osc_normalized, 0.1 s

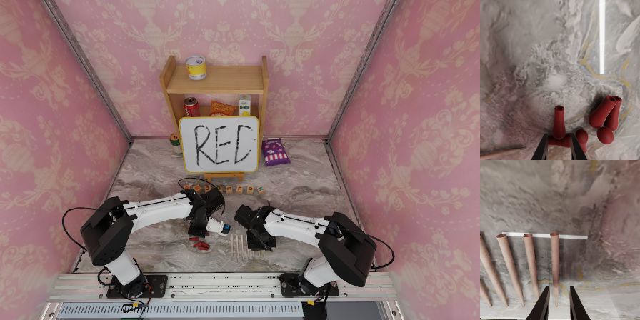R 130 -139 25, -1 -2 -100, 4 -100 2, 20. L 187 88 33, -2 1 -100, -98 20 2, 23. Camera -122 -64 874, 63 0 -78, -1 -100 -1

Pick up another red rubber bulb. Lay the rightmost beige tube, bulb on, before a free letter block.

[0.002, -0.002, -0.002, 0.000, 0.000, 0.000, 0.55, 0.000, 0.000, 0.000, 0.000, 0.000, 0.000, 0.51]
